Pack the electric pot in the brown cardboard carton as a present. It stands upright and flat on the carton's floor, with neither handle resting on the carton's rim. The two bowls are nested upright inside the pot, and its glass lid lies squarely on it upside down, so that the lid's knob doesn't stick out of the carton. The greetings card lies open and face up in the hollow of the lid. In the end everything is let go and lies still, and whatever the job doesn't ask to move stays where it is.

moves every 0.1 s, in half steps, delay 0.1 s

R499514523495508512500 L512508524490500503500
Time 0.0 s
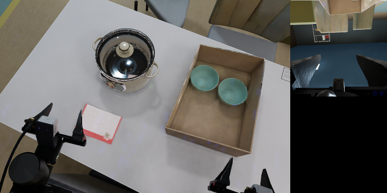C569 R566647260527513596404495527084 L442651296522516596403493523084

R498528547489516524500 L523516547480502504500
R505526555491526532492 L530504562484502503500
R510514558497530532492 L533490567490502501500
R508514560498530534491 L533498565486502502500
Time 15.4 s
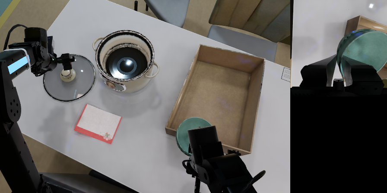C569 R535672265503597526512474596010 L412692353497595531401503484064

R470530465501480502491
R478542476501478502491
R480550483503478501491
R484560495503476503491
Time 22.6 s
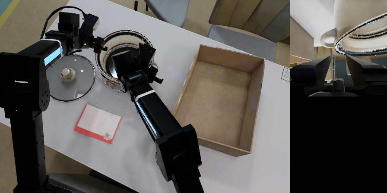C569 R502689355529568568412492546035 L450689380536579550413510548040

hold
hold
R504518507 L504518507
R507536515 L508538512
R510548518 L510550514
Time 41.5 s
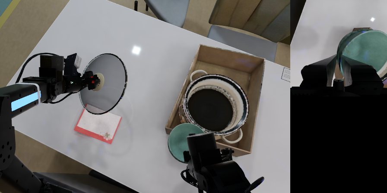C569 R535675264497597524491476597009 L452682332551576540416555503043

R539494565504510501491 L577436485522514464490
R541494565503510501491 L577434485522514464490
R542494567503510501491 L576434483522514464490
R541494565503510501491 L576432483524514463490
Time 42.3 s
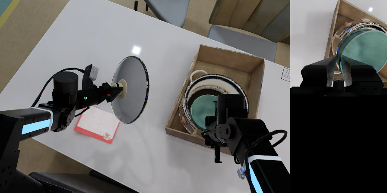C569 R551675287501597525507475597009 L475672320577548542442579518043

R523496533500506500491 L529450499518508484490
R524496537500506500491 L514462506515504489490
R525496540502508499491 L514466504514506491490
R518498524 L513464507514506491490
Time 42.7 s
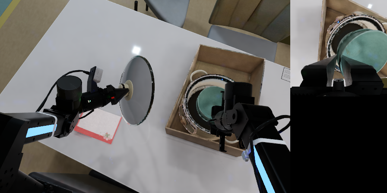C569 R556675294502597525511475596009 L479669318581540542448583521043

R514498519 L511466507515506493490
R515496521500504500491 L510466505515506493490
R515496521 L510468505515506493490
R512496517 L510468505515506493490
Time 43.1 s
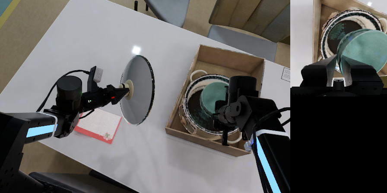C569 R559675298503597525513475596009 L479668318582539542449583522043

R509498516500504500491 L508474504511506495490
R509498516 L505484503506504498490
R509498516 L503490503
R511496515500504500491 L501494504
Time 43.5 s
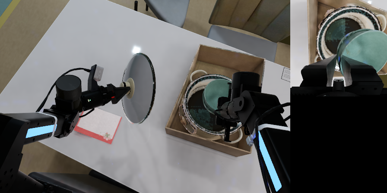C569 R561675300503597525515475596009 L480665319584535542451583527043

R507498510
R504498505
hold
R501498504
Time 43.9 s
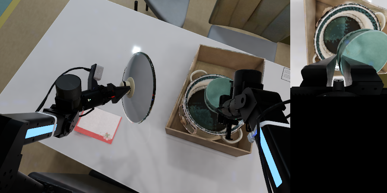C569 R562675301504597525516475596009 L480665319584535542451583528043

R501498504
R501498504
R501498504
hold
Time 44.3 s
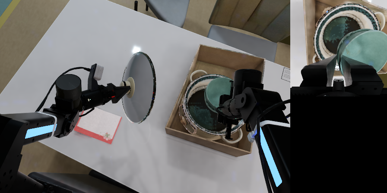C569 R562675302504597525516475595009 L480665319584535542451583528043

hold
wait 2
R501528497501500504491
R503556497
R501574497
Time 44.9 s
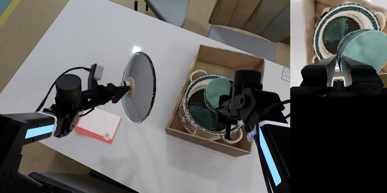C569 R562677302503597525517475595009 L480665319584535542451583528043

R501574504
R500570506
R498570507
R499560504
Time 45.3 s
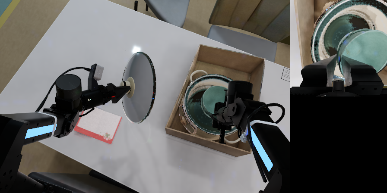C569 R562692301503597524518476595009 L480665319584535542451583528043

R500550506
R500536506
R499530504
R498518501
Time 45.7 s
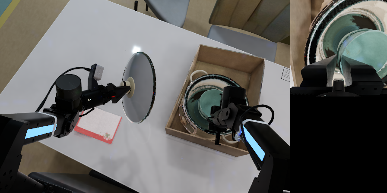C569 R562701301503597525518475595009 L480665319584535542451583528043

R497508499
R500502500503498501514
R499502498501498502513
R498492494501498502510
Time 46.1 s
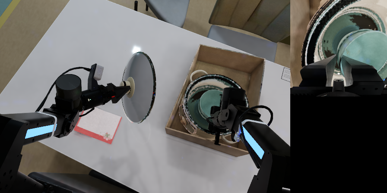C569 R563702302503597526518474595011 L480665319584535542451583528043

R497484490
R497456484
R495434478
R488426483501490502500
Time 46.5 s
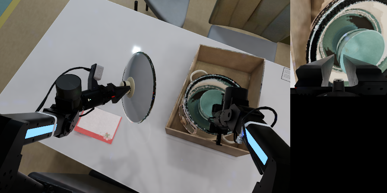C569 R562697301502596527518473595021 L480665319584535542451583528043

R481428487503482503500
R470430497508470506505
R465430502511462507505
R461432508513456507505
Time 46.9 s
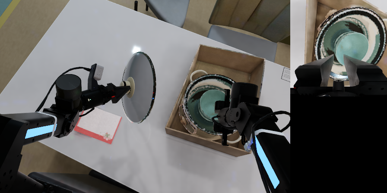C569 R559682300497595532507469595024 L480665319584535542451583528043

R460432506514456506500
R458430507514456506500
R461428508514456506500
R461428508514456506505
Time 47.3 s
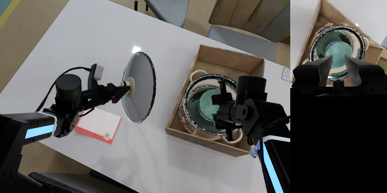C569 R553669303484591538484459590027 L480665319584535542451583528043

R460430506514456506505
R458430507515456508506
R458428507515454508500
R458430507514454506500
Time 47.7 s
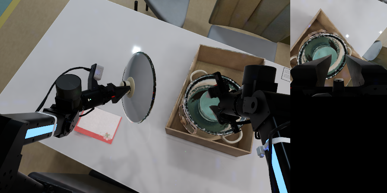C569 R547655306470586541464450579034 L480665319584535542451583528043

R458434507514456506500
R456446505514456506505
R456452505515456508505
R452464507515456508500
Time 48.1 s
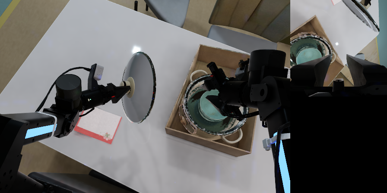C569 R540643309457581540447441561038 L480665319584535542451583528043

R450472509515456508500
R449484510515454508500
R449492510517454507500
R447496510517456507500
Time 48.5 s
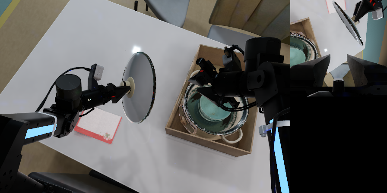C569 R532638313443575533436434540039 L480665319584535542451583528043

R447496512518456509500
R447496512518456509500
R447496510518456509500
R449500510518456509500
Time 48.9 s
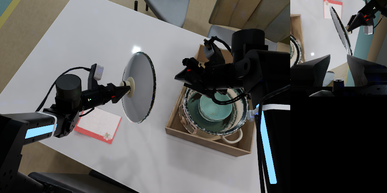C569 R522638316433570524431429516039 L480665319584535542451583528043

R450504507518454509500
R452518507515460508500
R453528502513466508500
R453532504509478508500
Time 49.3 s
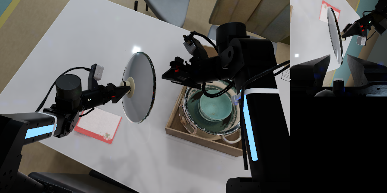C569 R513641319426566512433427492039 L480665319584535542451583528043

R456528507506488506500
R461524508504494505500
R473516506
R478514505
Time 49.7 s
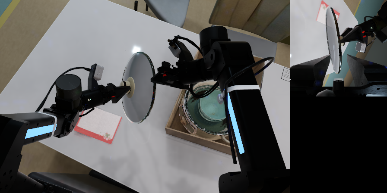C569 R506646320425565509434426485039 L480665319584535542451583528043

R480514504
R480512504
R482510503
R484512503
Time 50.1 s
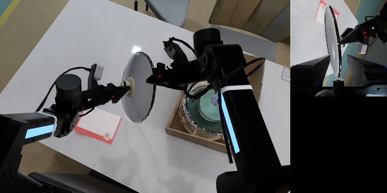C569 R503649320424565509435426485039 L480665319584535542451583528043

R488508502
R489506504
R487510504
R488510502
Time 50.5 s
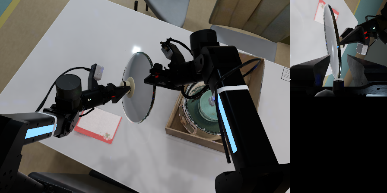C569 R502650320424564509435425485039 L480665319584535542451583528043

R492506500501500502461
R496502501501500502461
R498500501501500502475
R501500502502500499494
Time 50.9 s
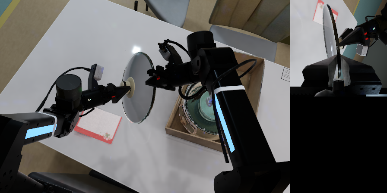C569 R500651320423564508436425484006 L480665319584536542451583527043

R501500502502500499494
R501500502500500500494
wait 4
L499500498502500499524
L499500498502500499524
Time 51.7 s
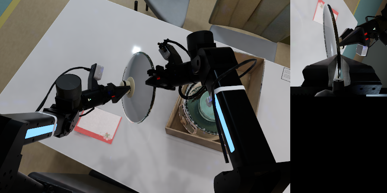C569 R500651320423564509436425484006 L480665319584535542451583528044

L499502498500500500520
R496492499 L497514497494498502500
R491488499504498507495 L497514497492498502500
R491488499504498507495 L497514497494498502500
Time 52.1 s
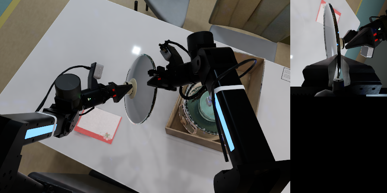C569 R502653320425566508433427486006 L481663320584533542452582531066

R492488500504498505495 L497512497
R492484502504498505495 L475496487
R494484502504498505495 L450486474
R494486494503498501495 L440490468494500502500
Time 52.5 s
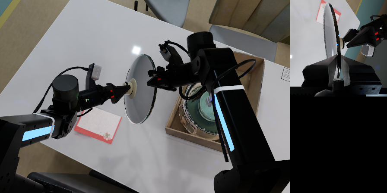C569 R501653320425566509434426486006 L479663319584534543452583530066

R494486487504496499495 L441500466493504504500
R498478467507492483495 L446522473490508507500
R505474450509490468495 L449538478488512508500
R511474442510490457495 L453554485484514509492
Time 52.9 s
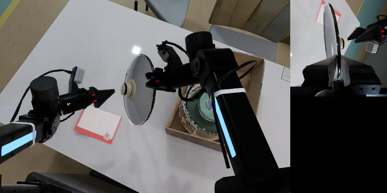C569 R500650318426567509432428482006 L467661314584535542451582529066

R515476441509490455495 L457562488483516512492
R518480442509490453495 L457568490483518512491
R520480443510490451495 L457568488483518512495
R523480445512490450495 L458566486483520512493
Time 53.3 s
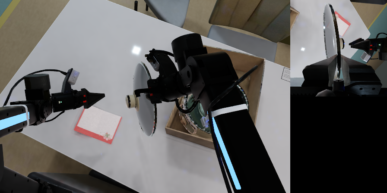C569 R501643307444583509419448472006 L458671314584544531448581526057

R525480446512492450495 L459564483483520512495
R534486454514492450495 L459564483483520512493
R541490462516492449495 L457566482481518512495
R554500479518494448495 L455566483481518512493
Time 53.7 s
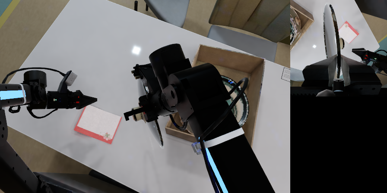C569 R501637295468594511412475461006 L449684315583553516444579525047

R564506491522494449495 L457564482481518512495
R577518505526494448495 L457564482479518513493
R583522518530492449495 L457562482478518511495
R587524532533492450495 L458562480478518511493
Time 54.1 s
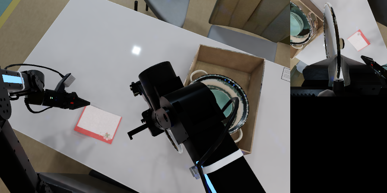C569 R508639290489598518412499452006 L440695316579561502440576525039

R591522537535492449495 L457560478478516509495
R594522540536492447495 L458558480478516509493
R598518539538492446495 L457558478476516510495
R598514539538494446495 L459558477476518510493
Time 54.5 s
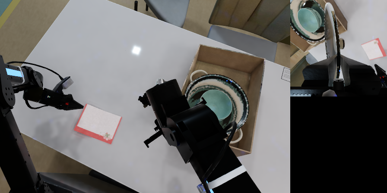C569 R517645292504595530419520446006 L432706317574566491437574525031

R612508545542498439495 L459558477476518510495
R629500550548504431494 L470542476477514507500
R646504559549508422493 L480528475480510504500
R639496549536518428491 L493510477485504500500
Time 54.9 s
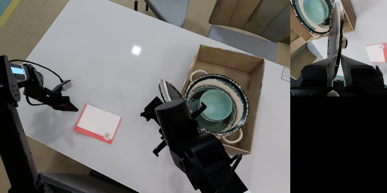C569 R519650293503587549431537437010 L423717317567571477434571525024

R500500500500500500489 L500500500500500500500
R500500500500500500489 L500500500500500500500
R499506496497504497489 L503500495
R508504500500504492490 L505496488493500498500
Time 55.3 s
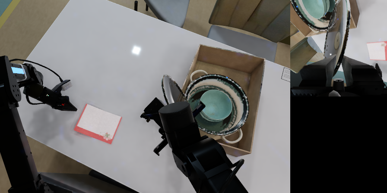C569 R519651294499586551432537436011 L422719318565573478433569528024

R510504499499504490490 L506496486491500497500
R512504498500504492490 L506496486491500497500
R512502498501504489490 L505496484491500497500
R512502498501502489490 L507496481491500497500
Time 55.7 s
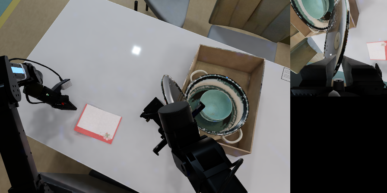C569 R518651294499586551432537437011 L421719319565573478433568528024

R512504498501502489490 L506498486493500498500
R512504498500502492490 L503500491
R510502499500502492490 L502500493
R510502499500502492490 L501500496
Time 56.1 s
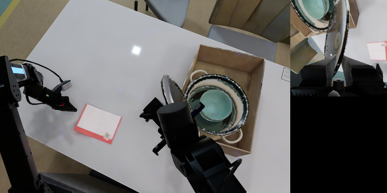C569 R518651294500586551432537437011 L422719317566571476433570526024

R510502499500502494490
R510502499
R510502499
R515490502
R521480506
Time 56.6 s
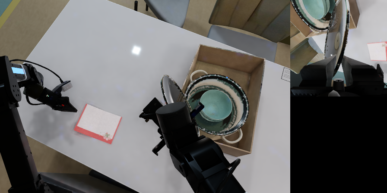C569 R518651294500586551432538437011 L422719317566571475434570526024

R528474510502498493490
R534468515507496489490
R542466520510494486490
R546462526514494483490
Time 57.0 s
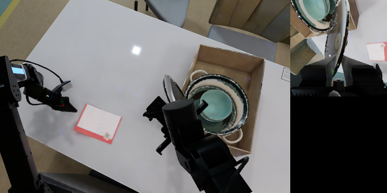C569 R520650294499587549433536435011 L422719317566571475434570526024

R545458530518496484490
R539460532520500483490
R541460538522502483490
R542458541524504482490
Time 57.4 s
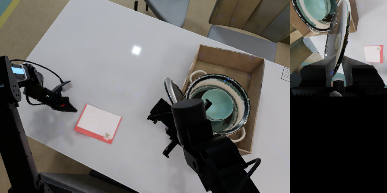C569 R523650293497588547437535430012 L422719317566571475434570526024

R545456543526504482490
R547454544528504481490
R550452547528506481490
R549452550528506481490
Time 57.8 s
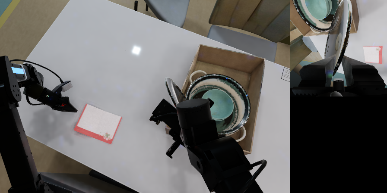C569 R524649293496588547440535428013 L422719317566571475434570526024

R545452549528508481490
R542454548528510481490
R542454548528510481490
R542454548528510481490
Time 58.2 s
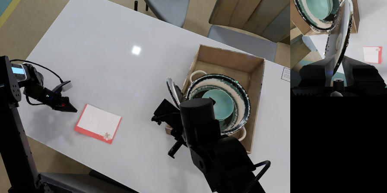C569 R525649293495588547441536428013 L422719317566571475434570526024

R542454548528510481490
R542454548528510481490
R542454548528510481490
R542454548528510481490
R542454548528510481490
R542454548528512481490
R542454548528512481490
R542454548528512481490
R542454548528512481490
R554434567537514478490
R566416584549516474490
R559424576543516476490
R551436562536518480485
R546442553533520484485
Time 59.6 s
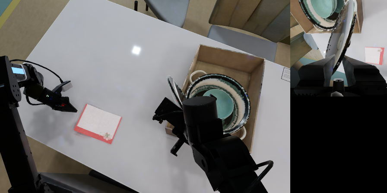C569 R526647295495587550444539427016 L422719317566571475434570526024

R545446549531518484485
R543448545529518485490
R540452542527518485490
R537454539523518487490
R537458537521516487490
R537456537523516487490
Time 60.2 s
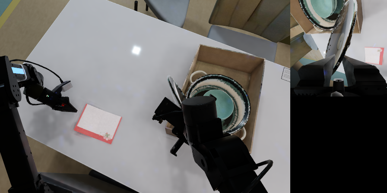C569 R525647295496587549444539427016 L422719317566571475434570526024

R537456537523516487490
R537458537523516487490
R537458537523516487490
R537456537523516487490
R537456537523516487490
R537460537523516487490
R536462535523516487490
